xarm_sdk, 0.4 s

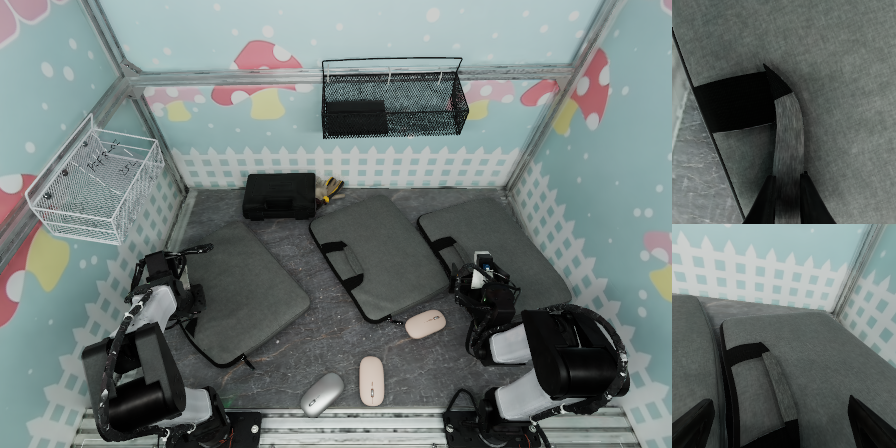R 357 -328 102, 97 -11 -19, -9 -98 15, 92. L 279 416 45, 35 12 -93, 31 -95 -1, 17. Camera -124 36 886, 63 0 -78, 0 -100 0
right.set_servo_cartesian([357.2, -328.2, 102.1, 140.9, -75.8, 33.2])
right.set_gripper_position(850)
left.set_servo_cartesian([278.9, 416.0, 45.0, -179.6, -21.8, 18.0])
left.set_gripper_position(155)

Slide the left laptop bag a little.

left.set_servo_cartesian([295.8, 430.7, 52.7, -178.6, -23.0, 8.1])
left.set_gripper_position(0)
